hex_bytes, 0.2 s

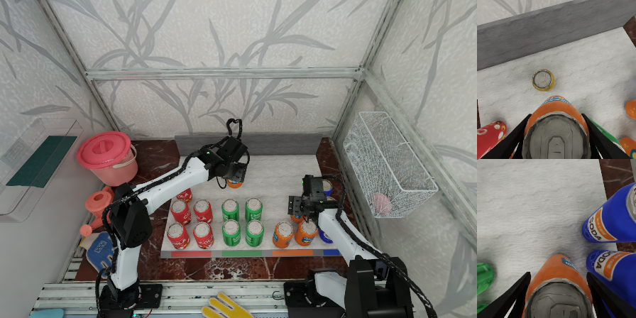R 241 783 418, 5 85 52, 99 1 -11, 80. L -22 692 522, 20 81 55, 95 -2 -31, 65. Camera 877, -1 77 64, 100 1 0

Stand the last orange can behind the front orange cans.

8097FE7EE7F78237FB2428B483E6F07DD7FA83F795
